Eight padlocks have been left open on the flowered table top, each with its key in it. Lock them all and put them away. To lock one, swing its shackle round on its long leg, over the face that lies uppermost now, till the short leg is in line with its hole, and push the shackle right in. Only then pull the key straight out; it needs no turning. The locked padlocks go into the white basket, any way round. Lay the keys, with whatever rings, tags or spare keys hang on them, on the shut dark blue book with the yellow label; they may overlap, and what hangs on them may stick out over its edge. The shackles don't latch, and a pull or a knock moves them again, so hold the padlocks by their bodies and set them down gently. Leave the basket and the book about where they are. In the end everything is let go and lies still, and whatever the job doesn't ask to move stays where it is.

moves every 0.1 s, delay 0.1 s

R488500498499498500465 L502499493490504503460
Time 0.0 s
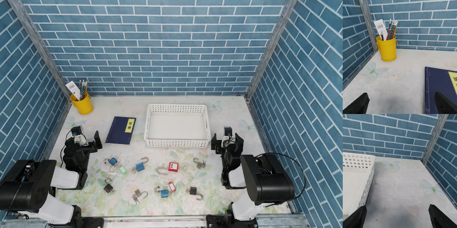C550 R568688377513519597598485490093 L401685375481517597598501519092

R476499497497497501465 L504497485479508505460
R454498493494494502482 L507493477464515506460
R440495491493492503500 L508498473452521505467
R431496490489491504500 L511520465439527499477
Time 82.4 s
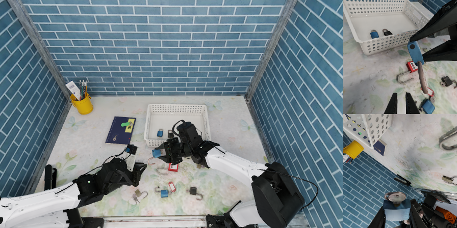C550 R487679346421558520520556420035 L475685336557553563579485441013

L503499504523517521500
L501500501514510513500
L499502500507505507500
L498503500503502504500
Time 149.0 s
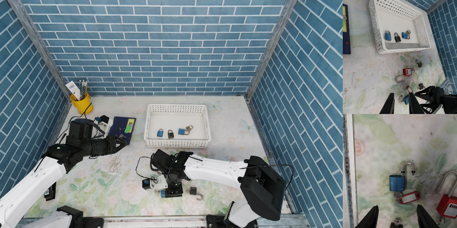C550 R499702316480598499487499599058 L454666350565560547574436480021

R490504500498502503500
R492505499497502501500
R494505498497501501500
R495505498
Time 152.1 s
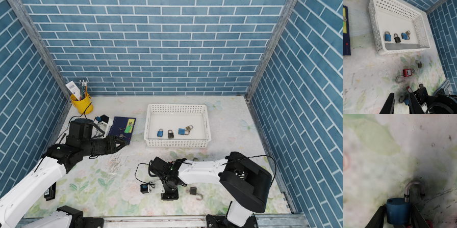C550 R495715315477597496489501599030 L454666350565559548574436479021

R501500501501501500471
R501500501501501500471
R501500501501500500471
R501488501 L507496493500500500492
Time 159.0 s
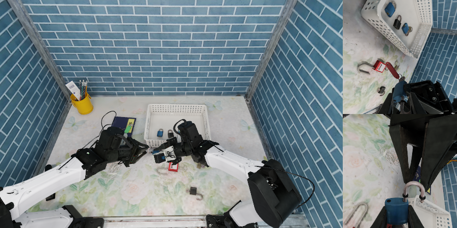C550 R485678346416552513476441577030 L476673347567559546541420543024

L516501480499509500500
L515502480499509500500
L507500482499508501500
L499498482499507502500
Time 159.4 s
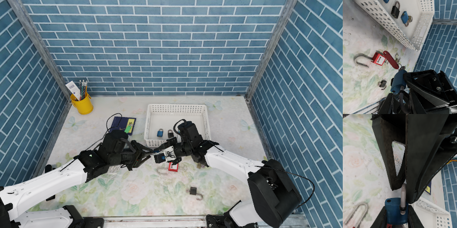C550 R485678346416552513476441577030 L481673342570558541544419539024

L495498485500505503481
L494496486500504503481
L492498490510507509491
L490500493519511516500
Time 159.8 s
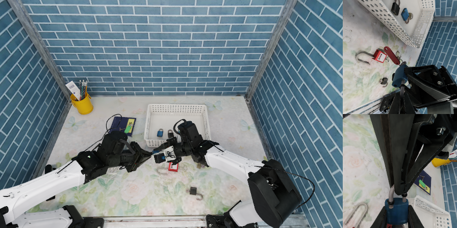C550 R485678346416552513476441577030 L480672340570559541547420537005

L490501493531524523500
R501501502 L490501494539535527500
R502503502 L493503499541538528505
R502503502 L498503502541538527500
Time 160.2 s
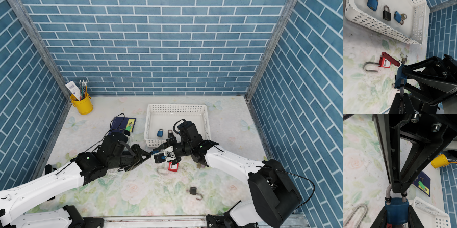C550 R485677345415551512475440577030 L479672340567560543568426498005

R502504502 L503504505530527518500
R502504501 L507505508520518511500
R501502499 L510506508510510504500
R499502497 L511508508506507502500
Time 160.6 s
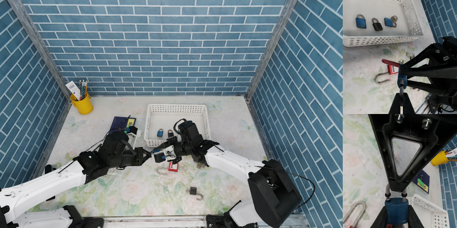C550 R486678347416552516476440576030 L480674342567560543574439471005

R498501495497498501490 L508510504504506504500
R498501494497498501490 L505511500503505505500
R496500494497498502490 L497506492502505506526
R495499494498498502490 L489502486500505507526
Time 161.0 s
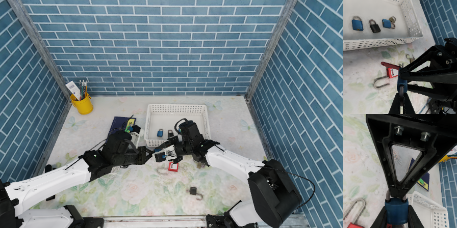C550 R487678348417553516477441577030 L482675344568560543573439469014

R496499495499498502490 L487499484497505504516
R498500498 L487492483495505499500
R499501500492506500490 L491484487495505495500
R500502501483514500490 L493480489494505493500
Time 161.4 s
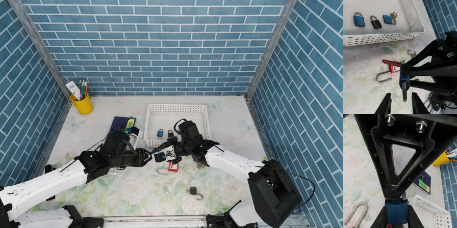C550 R485678346415552513477442578030 L480674341568562540573440469029

R501502501467527501490 L492487491493503494491
R503502503456539502490 L492492493492502495491
R505501505448548503490 L493492492492502494494
R506498507446554505490 L492491490491502493500
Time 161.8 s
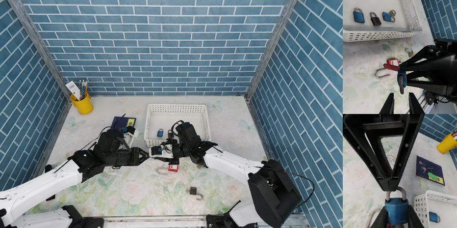C550 R484679344418556515501476597030 L476673340571561536571434473021

R507496509446558507490 L498493490491503492500
R507495511447561509490 L503498491490503492500
R507494512448562511490 L508503492490503493500
R507493513450564513490 L510506496491503493500
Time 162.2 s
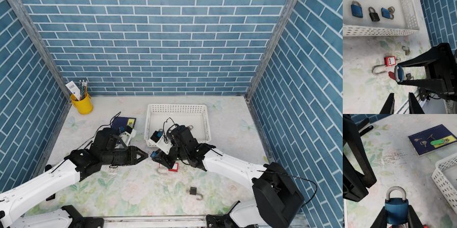C550 R484681343426563523550529582030 L476672338574559531566428478021

R508492513452565516490 L508503498494502495500
R508491513455566518490 L506499499497502496500
R509490513458567520490 L503495499499502496500
R508489514460567522490 L503495498499502497500
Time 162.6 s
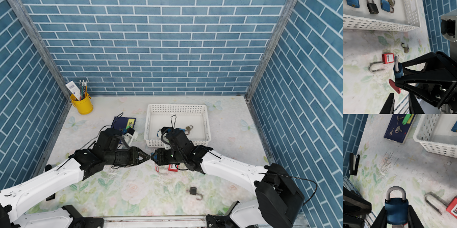C550 R484681343433567531574561528030 L478674338576559528565426481021

R509488514468559521490 L502496498499502497500
R509488515475552518490 L501496498
R510488515486536512490 L501497499
R509488514494524507490 L501498499
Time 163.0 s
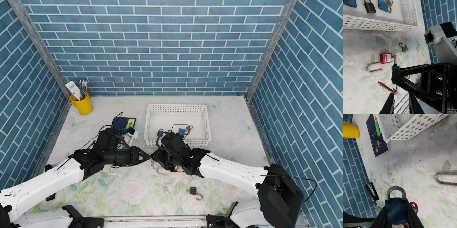C550 R484682342439569539561572467030 L478674338577558527563425481021

R508488514500515503490
R507487513504510500490
R507487512505507499490
R506488511506505499490
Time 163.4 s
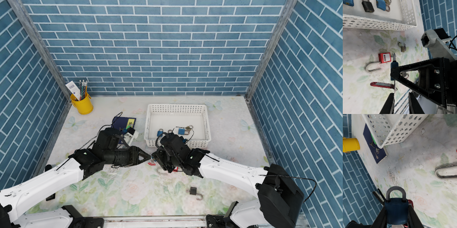C550 R485681344442570542553572454030 L478673338578557526562424481021

R506489509506504499490
R505493507504503499490
R503497505503502498490
R502500503
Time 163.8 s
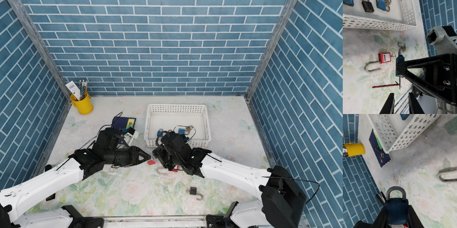C550 R486678346443568547551574455030 L478673338578557526562424481021

R501502501
R500503499
R500503499
R499502499
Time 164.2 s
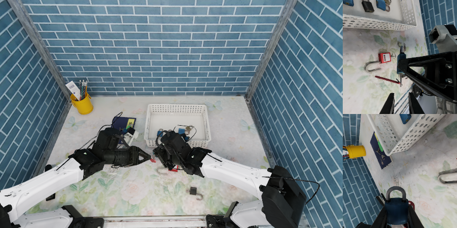C550 R486678346444568548551574455030 L478673338578557526562424481021

R499502499
R499502499
R499502499
R499502499
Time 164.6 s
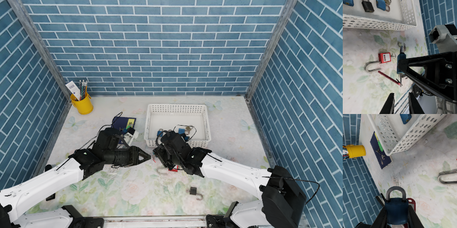C550 R486678346444568548552574456030 L478673338578557526562424481021

R499502499
R499502499
R499502499
R499502499
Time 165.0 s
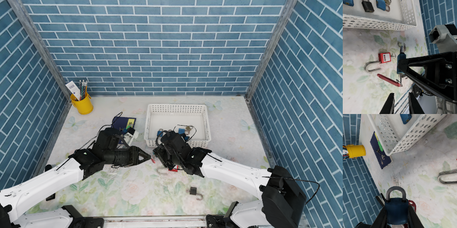C550 R486678346444568548552574456030 L478673338578557526562424481021

hold
hold
hold
hold
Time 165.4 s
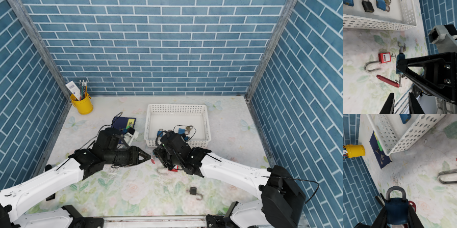C550 R486678346444568548552573456030 L478673338578557526562424481021

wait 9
L504500504502501499500
L508500508504502498500
L511504509503501499500
L513509508501500500500
L512509505
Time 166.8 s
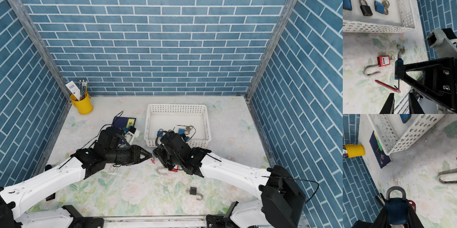C550 R486678346444568547552573456030 L480674340578556528561424480021

L511508503
L508506500499501500493
L506505499498502500493
L505503499
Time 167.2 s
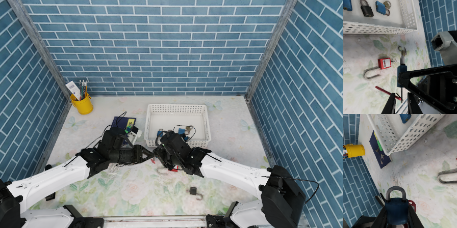C550 R486678346444568547552573456030 L481676342578556528562424480014

L504502498
L504500498499502500485
L504500498499502500485
L504500498
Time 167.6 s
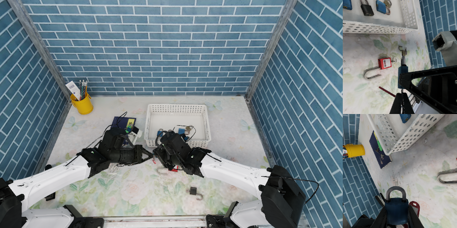C550 R486679346444568547552573456030 L482677342578556528562424481002

L503500499
R500498501 L503499499
R500498501 L503498499
R499497501 L502498499
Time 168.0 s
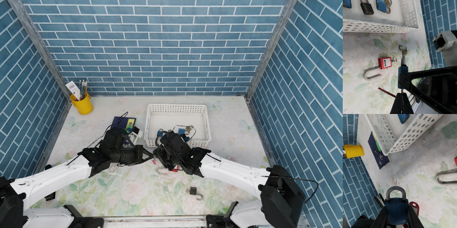C550 R486679346445569547553572455030 L482677342578557527562424481002

R499497501 L502498499
R499497501 L501498499
R500497501 L501498499
R500497501 L501498499
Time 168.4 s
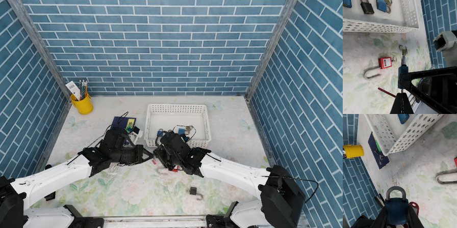C550 R486679346445569547552573456030 L482677342577557527563424481002

R499497501 L501498499
R500497501 L501498499
R500498501 L501498499
R500498501 L501498499
R500498501 L501498499
R499498501 L501498499
R499498501 L501498499
R499498501 L501498499
R499498501 L501498499
R499498501 L501498499
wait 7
L498499495
L494500490499500501498
L491500485
L489502479498500502498
R502504500 L491503477498501500498
R504506500 L492503478498502498498
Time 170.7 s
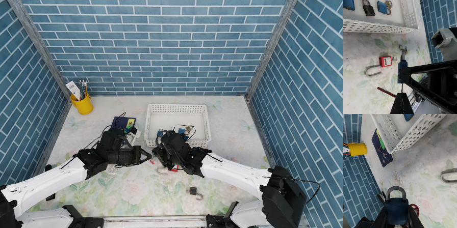C550 R485677346442566547551575457030 L480675339576558529564426480002

R504506500 L494503481497502498498
R505508499498501497490 L491507489497499500498
R507511497497501496490 L488513499497495502498
R507511497497501495490 L488518502496494504498
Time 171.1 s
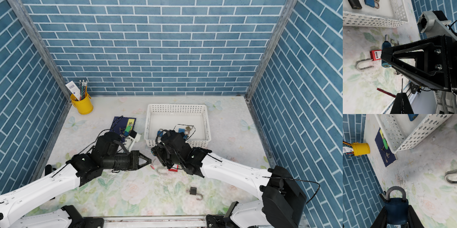C550 R484676346441564548549576458030 L481670332581553525558423474002

R506511497497501496490 L488519504495494504498
R505510497497501496490 L489517505496494504498
R504508498498500497490 L489517505496494504498
R503506498 L489517506496494504498
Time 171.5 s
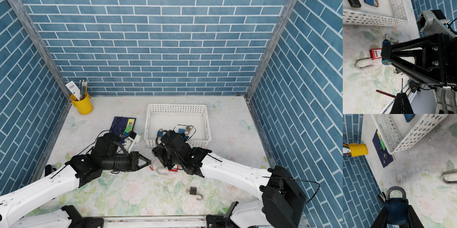C550 R485677346443567548551575457030 L481671332581553524558423474002

R502503499 L490515505496494504498
L492510506498495503498
L494506506499496502498
L496504504499497502498
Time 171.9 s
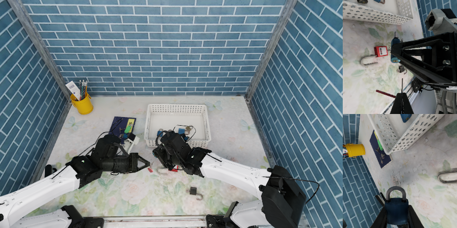C550 R486678346444568547552573456030 L479674332580555525560423478002

L498502502
hold
hold
hold
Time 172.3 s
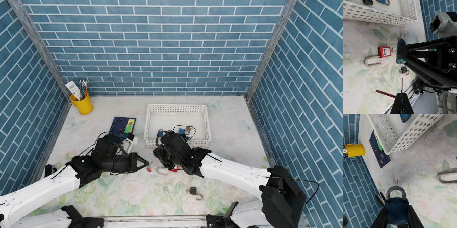C550 R486678346444568547552573456030 L478675332578557526562424480002

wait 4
L501498501
L501498501
L501498501
L501498501
L501497501
R503501511502498497490 L494499510501499500498
R507502522504495493490 L488500520502498501498
R515506543509487482490 L475504537502495503498
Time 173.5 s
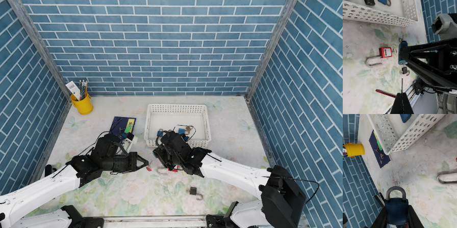C550 R487680347445569547555572457030 L476676336577557529563424483002

R519503560514480475490 L467507546502495505498
R522500571518469467490 L460510554502493508498
R524502572519460461490 L459511556503493509498
R525506568516453457490 L457512556502493511498
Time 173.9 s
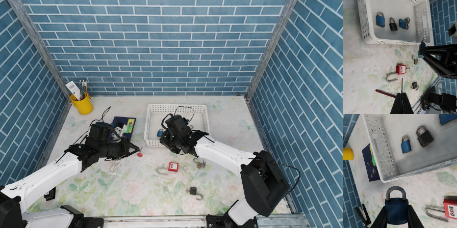C550 R495682371458577548579557479030 L463678355568562539570429492002

R526509564512449456490 L456513556502492511498
R528512561508447457490 L453514556501491512498
R530514560505446459490 L450516556500490513498
R529522550501450465490 L447518555499489514498
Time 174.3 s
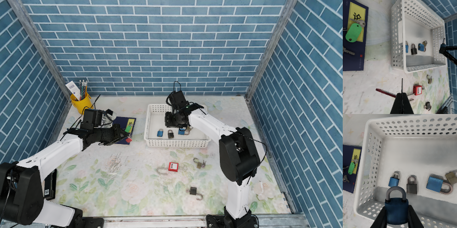C550 R501684394469585543595525519030 L449681373557567547576435500002

R527531541497454470490 L445520555498488515498
R520543520495463476490 L449526553497489514498
R513551508494469482490 L453531552496490513498
R508551495494479488490 L470539545495492511498
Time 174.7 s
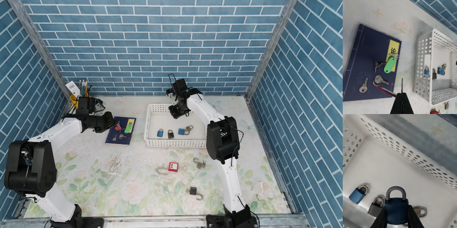C550 R508694411478591535583498556030 L432686393541574553582445512002

R503545496496488494490 L484545538495494510498
R500537497498494498490 L498544527496496508498
R499534499 L505540523498497506498
R498529501 L509528518500498504498
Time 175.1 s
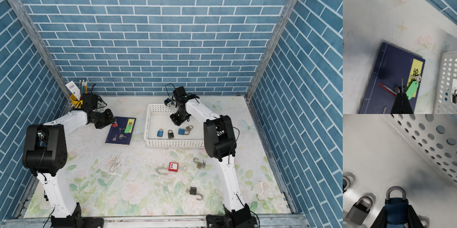C550 R510708409481594528574495567030 L425700406531580551585453521002

R498524501 L509524514500498503498
R498517501499500501514 L505522504498498502524
R498511500499500501513 L504520497496499501524
R499508499498500501512 L505515495497500501517
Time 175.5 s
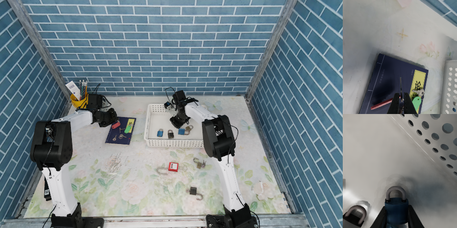C550 R510712411481593530573494568042 L426703410529579554586454522024

R500509496 L505511495
R500510494496500500500 L505510495
R500510494496500500500 L505510495
R500510494496501500500 L504511495
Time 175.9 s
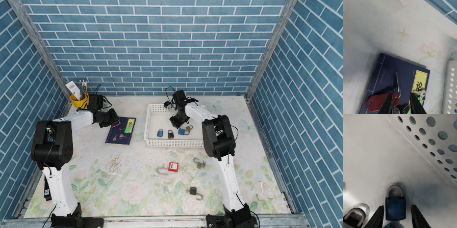C550 R509712411481593530573493568042 L427704410529579554586454521024

R500509494496501500500 L502510496
R500506495497501500500 L500507497
R500503496 L500503499
R500501497
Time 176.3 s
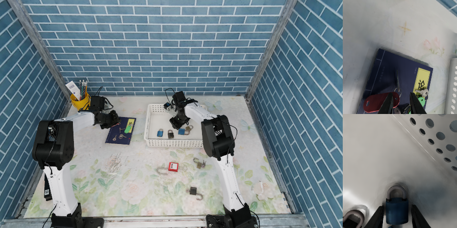C550 R510714410481594529573494568042 L428706409528580552587455522024

R500501497
R500501497
R500501498
R501501498
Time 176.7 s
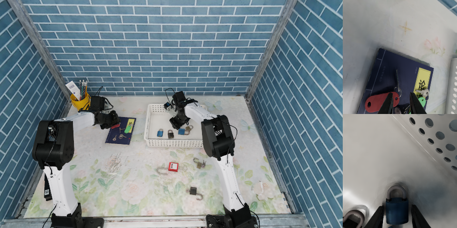C550 R510714410481594529574495567042 L428706409528581552587455522024

R501501498
R501501498
R500501498
R501501498
R501501498
R501500498
R500501498
R500501498
R501501498
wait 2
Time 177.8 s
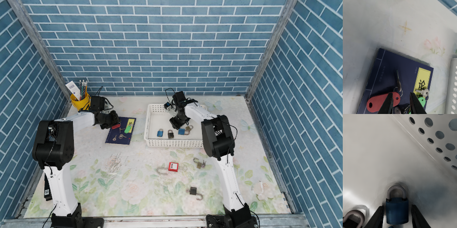C550 R510714410480594528574495567042 L428706409528581552587455522024

hold
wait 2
R501488499 L498487497
R501476499 L496475494
R501451501500499499524 L499459480499502499496
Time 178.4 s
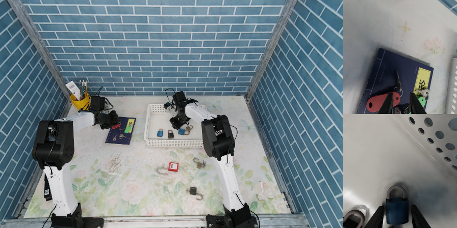C550 R510714410480594527574496567042 L428706409528581551587455522024

R500426504502498500524 L502442469500504498500
R497408506505494501513 L512434448502510496500
R497407498504490500500 L520440430501515495500
R498428475501487498500 L528459413496519494500
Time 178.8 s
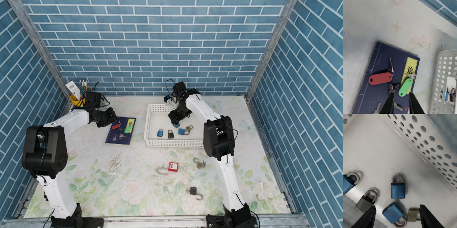C550 R510696410480595525573497569066 L429692401531580552587454519021

R498451457499485497500 L534470409494523493500
R496482432495482496500 L536474407493524493500
R490484424500478498500 L534474406493525492500
R484480426506476501500 L534471406494524492500
